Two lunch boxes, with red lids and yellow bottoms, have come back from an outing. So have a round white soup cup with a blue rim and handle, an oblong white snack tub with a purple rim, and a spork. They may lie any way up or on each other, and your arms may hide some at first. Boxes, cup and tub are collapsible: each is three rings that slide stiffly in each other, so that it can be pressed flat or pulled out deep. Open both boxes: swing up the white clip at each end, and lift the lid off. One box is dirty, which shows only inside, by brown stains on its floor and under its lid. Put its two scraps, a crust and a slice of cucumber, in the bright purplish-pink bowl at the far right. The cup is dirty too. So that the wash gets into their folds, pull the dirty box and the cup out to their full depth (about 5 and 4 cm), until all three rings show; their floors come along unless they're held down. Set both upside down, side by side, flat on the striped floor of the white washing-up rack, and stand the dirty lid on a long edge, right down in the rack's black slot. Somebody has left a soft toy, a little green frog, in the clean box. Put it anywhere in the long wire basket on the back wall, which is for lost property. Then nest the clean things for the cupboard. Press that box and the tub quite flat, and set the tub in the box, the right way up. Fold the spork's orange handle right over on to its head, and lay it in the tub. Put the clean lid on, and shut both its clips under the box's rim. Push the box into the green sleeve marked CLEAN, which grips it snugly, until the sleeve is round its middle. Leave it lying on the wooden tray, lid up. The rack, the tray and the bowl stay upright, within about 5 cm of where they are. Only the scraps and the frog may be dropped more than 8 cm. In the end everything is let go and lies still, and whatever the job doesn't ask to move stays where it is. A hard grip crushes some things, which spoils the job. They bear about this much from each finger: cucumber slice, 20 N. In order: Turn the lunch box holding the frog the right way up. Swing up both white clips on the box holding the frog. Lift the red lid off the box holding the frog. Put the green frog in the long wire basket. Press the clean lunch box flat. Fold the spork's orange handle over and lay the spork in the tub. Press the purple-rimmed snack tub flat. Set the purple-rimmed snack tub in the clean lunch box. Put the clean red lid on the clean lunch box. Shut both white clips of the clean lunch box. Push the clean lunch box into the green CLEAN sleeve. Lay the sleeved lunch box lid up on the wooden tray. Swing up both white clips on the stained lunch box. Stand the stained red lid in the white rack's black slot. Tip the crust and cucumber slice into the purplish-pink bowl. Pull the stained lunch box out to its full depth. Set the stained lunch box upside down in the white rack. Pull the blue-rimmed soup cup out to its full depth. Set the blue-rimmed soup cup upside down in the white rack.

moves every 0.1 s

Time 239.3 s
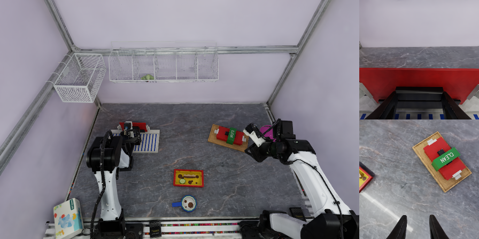C550 R577680353467582547581499559029 L438710411500514599600502500060

L500503500
L500503500
L500503500
L500503500
L500503499
L500503499
L500503499
L500503499
L500503499
L500503499
L500503499
L500503499
L500503499
L500503499499499500516
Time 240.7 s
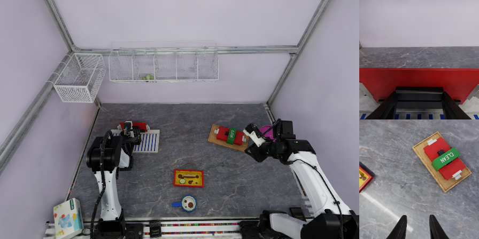C550 R577680353467582547581499559029 L438710411500514599600502500062

L500503499499499499516
L500500499500500500511
L501495501
L501495501
L501495501
L501495501
L501495501
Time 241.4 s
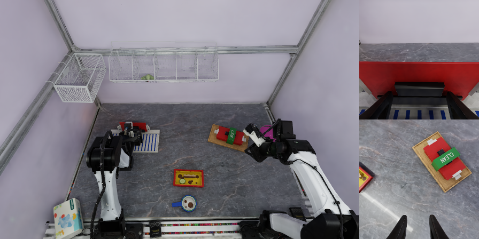C550 R577680353467582547581499559029 L438712410500517599600502500074

L501494501
L501494501
L501491484
L500488467499500499500
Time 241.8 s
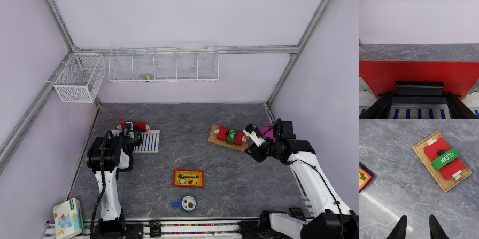C550 R577680353467582547581499559029 L438713408500518598600502500074

L502474456497501500500
L503451460498502501500
L517453463495511506521
L532475459488521511521
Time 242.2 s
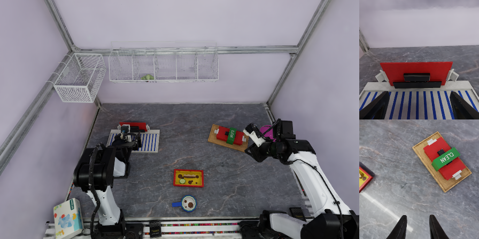C550 R577680353467582547581499559029 L440698395503517598600505496089

L543507455480528515511
L549525452475532517500
L551528452474533517500
L550525451476532517500
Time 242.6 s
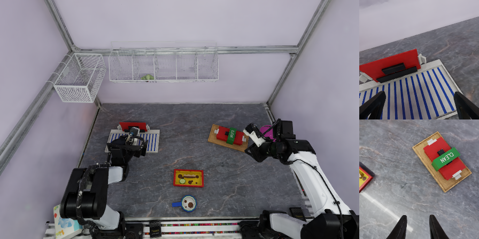C550 R577680353467582547581499559029 L453699383524535590593518468095

L548523450477532517500
L546519452478531517500
L545514452478532517500
L545511451478532518500
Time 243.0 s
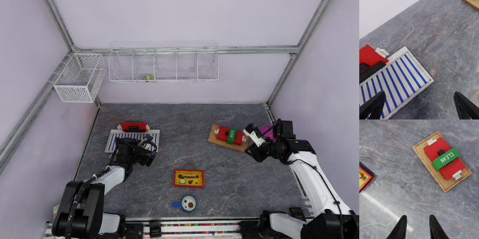C550 R577680353467582547581499559029 L468702371541555572575524438095

L545511446477534519500
L545511442476534520500
L544511438475535521500
L543511437474536522500
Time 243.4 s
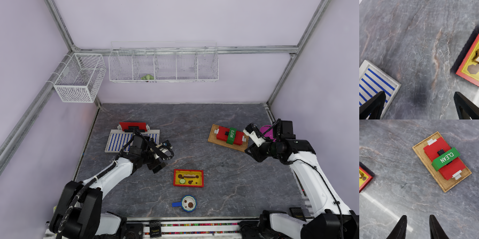C550 R577680353467582547581499559029 L486702358551573545543523413095

L540514438474535523500
L538514439474535524500
L535513447478530522500
L532512456482526519500
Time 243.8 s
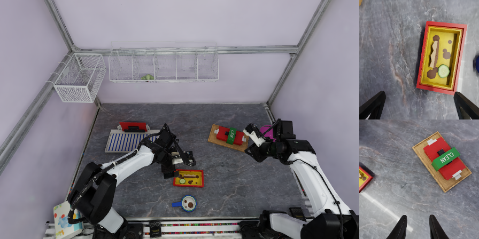C550 R577680353467582547581499559029 L503705344546588512505511401095

L517518467487516513500
L506523477491508509500
L495517483494503506500
L492510488495501505500
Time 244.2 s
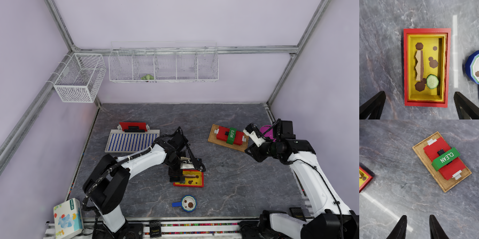C550 R577680353467582547581499559029 L509710340541591503494506400095

L491506488495500504500
L491505488495500504500
L491505488495500504500
L491505488495500504500
L492504488495500504500
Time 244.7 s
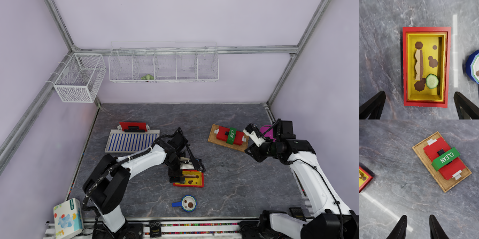C550 R577680353467582547581499559029 L508711339540592502494505400095

L493503491496500503500
L496502493497500502500
L498501496
hold
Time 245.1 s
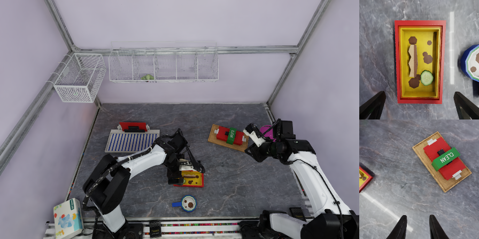C550 R577680353467582547581499559029 L506712337538593499494502400095

hold
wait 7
L506506502501500499500
L510512504502500498500
L510513504
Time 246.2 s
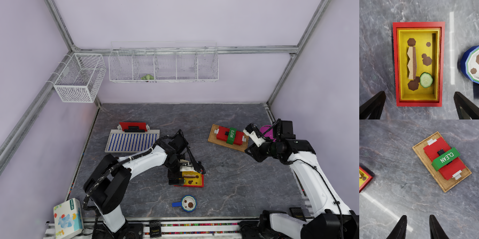C550 R577680353467582547581499559029 L508713337538592499493502400095

L508516503
L506515503
L505515502500499500500
L504511502
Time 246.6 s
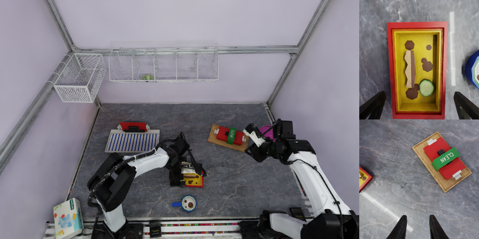C550 R577680353467582547581499559029 L509717336539592499492502400095

L504510503
L503509502
L503511501
L502513501499498501500
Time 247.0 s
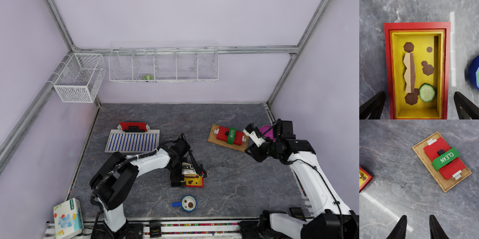C550 R577680353467582547581499559029 L510719336539592499492502400095

L502511501
L502508502
L501505502
L501504502
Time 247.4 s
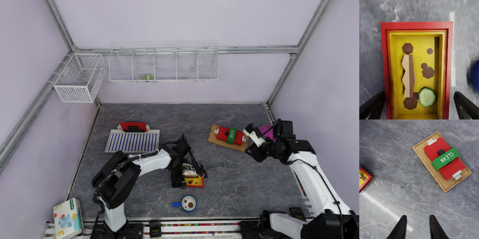C550 R577680353467582547581499559029 L510721336539592499492502400095

L500504502
L500504502
L499504501
L499502501
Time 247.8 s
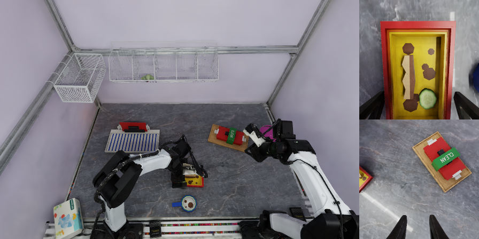C550 R577680353467582547581499559029 L511722336538592499493502400095

hold
hold
hold
L500500500500500500492
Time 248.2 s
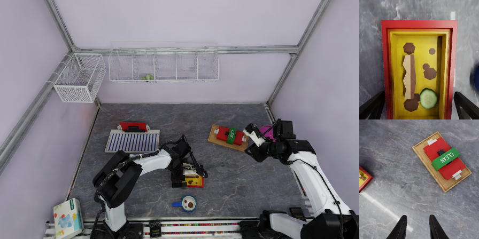C550 R577680353467582547581499559029 L510722337538592499494502400093

L500500500500500500492
L500500500500500500484
L500500500500500500484
L500500500500500500484
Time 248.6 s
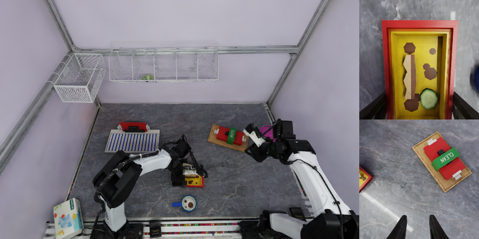C550 R577680353467582547581499559029 L510722337538592499494502400083

L500500500500500500492
L500500500500500500492
L500500500500500500492
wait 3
R498499500500500501500 L498483495497501501490
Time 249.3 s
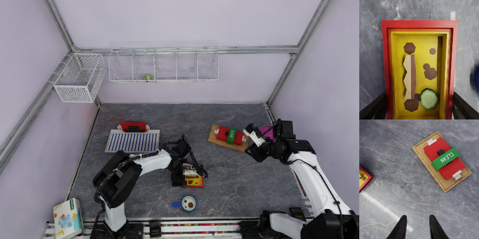C550 R577680353467582547581499559029 L510722337538592499494502400083

R496498500500500503500 L497466491495501501490
R476483493502497518540 L502442490489498488490
R456468486504494533540 L510421492485494474490
R442456481506491543540 L514408494481491462490
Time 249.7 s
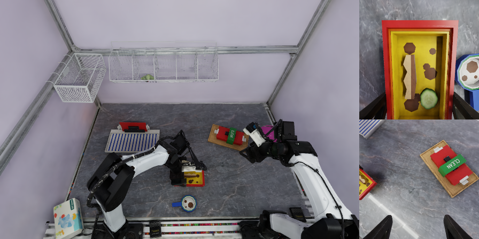C550 R571675351455575548579509560073 L510710334546589492497492400083

R436451479506489548526 L514404497479488457490
R438453479506489547517 L515404495478489455490
R440454480505488546500 L516403493477490453490
R449457482505490540500 L515403493479492453490
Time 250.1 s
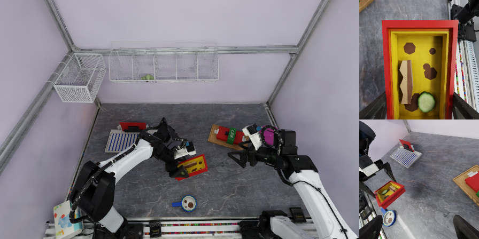C550 R554664344425546547564536568094 L513686335576563487507472404083

R457458486505491535500 L513403495481493454490
R464461489505492530500 L509414493484495459490
R469463490505493528500 L507422493487497463490
R472465490505494526500 L505432494490498469490
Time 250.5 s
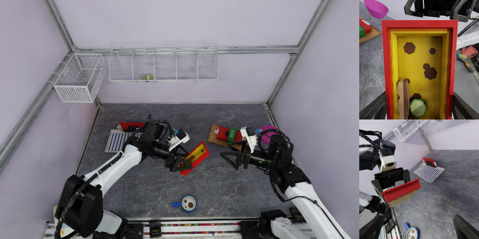C550 R543656340412521542547551572094 L516667335594533489506452412083

R474465489506495525500 L503437495494499473490
R476464489506496525500 L501441496496500476490
R478463491507497525500 L499443496498500477490
R479463493507499525500 L498449496499500480490
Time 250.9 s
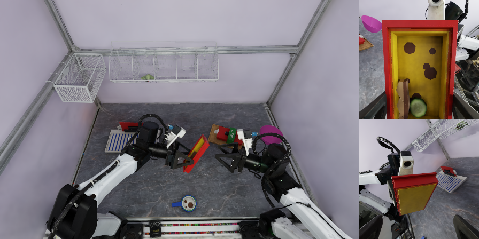C550 R535649334406501535529558576094 L517658334599514491501441419083

R480462493507500526500 L497453495499500482490
R479469495505500524500 L496456495500499483490
R479477498502500522500 L496458494500499484490
R477480504501502516500 L496462494503500487490
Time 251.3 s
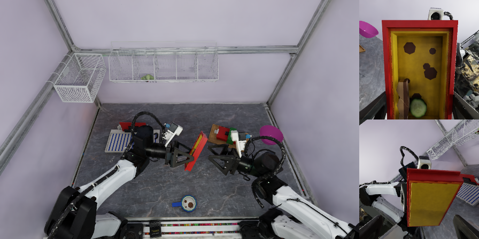C550 R525645331406484529513563577094 L517652334600503493497433426083

R476479508502503511500 L496466495507500490490
R486479508503504507500 L496470495509501492490
R496475508506505507500 L496476495509501494490
R503476506506505507500 L497479495509501495490
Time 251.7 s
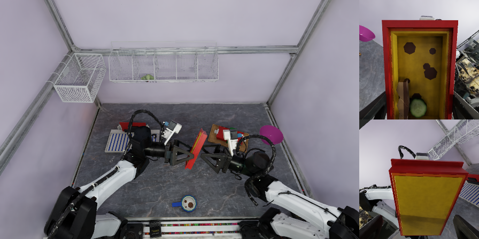C550 R520645332406482530511565575094 L517649334600499494494432427083

R503481504505504506500 L496481495509501496490
R502484503505504505500 L497484496508500496490
R502485503505503504500 L498488498507500497490
R501486502504502504500 L499493501504500498490
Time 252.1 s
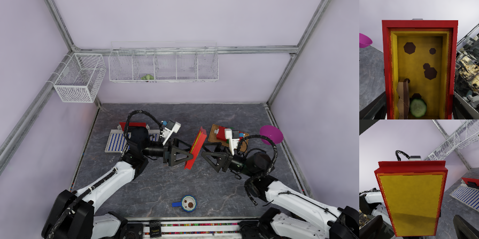C550 R521642333407479531511563576094 L516644332600496492491438422083

R501490501503502503500 L499498502
R500495501 L500499503
L500500503
L500501503
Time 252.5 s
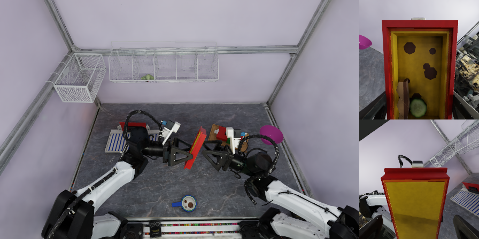C550 R521640333408476532511562578094 L516644332600495492491439421083

L500501502
L501501502
R499502499 L501501502
hold
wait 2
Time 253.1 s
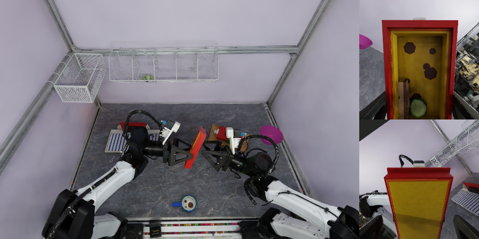C550 R520640333408476532511562578094 L516644333600495492491438422083

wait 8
R496500502
R493499504
R492498504500501500500
R492497505
R493495504
